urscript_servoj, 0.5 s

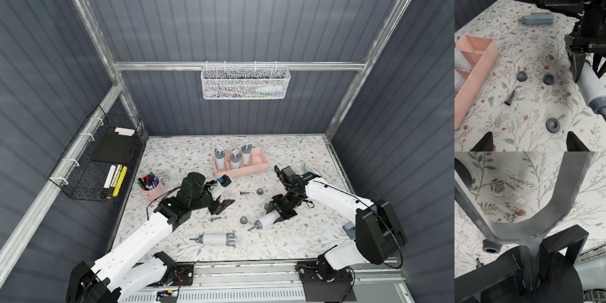R joints 26 86 55 -58 -31 87, 187 -120 93, -21 47 -86, -88 -46 -4, 43. L joints -35 59 44 -20 22 17, 228 65 222, 41 -76 -51, -89 -45 -5, 61. Camera -127 74 900, 64 -1 -77, -2 -100 0
servoj([0.4543, 1.5069, 0.9606, -1.0078, -0.5401, 1.5220]) # right
rq_move(138) # right
servoj([-0.6095, 1.0275, 0.7763, -0.3416, 0.3823, 0.3021]) # left
rq_move(90) # left

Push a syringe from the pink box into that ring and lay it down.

servoj([0.5557, 1.4458, 0.7613, -0.8746, -0.3497, 1.6511]) # right
rq_move(180) # right
servoj([-0.4826, 1.1197, 0.8009, -0.4894, 0.5272, 0.5145]) # left
rq_move(87) # left
